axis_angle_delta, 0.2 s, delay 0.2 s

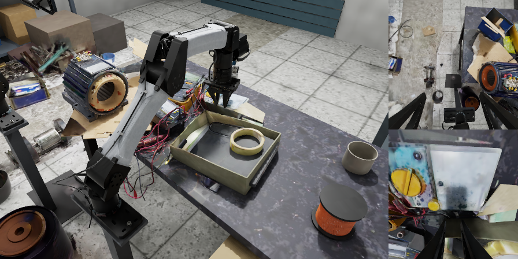R 487 -296 64, 4 1 -100, 21 -98 0, 29. L 279 342 293, 45 -2 -89, -1 -100 2, 95. Camera -205 -760 635, 59 50 -64, 64 -76 0

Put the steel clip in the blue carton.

right position: -0.7 -0.5 -1.6; rotation: -0.21 0.98 -0.02 3.5; gripper: 2.9
left position: 0.0 0.0 0.0
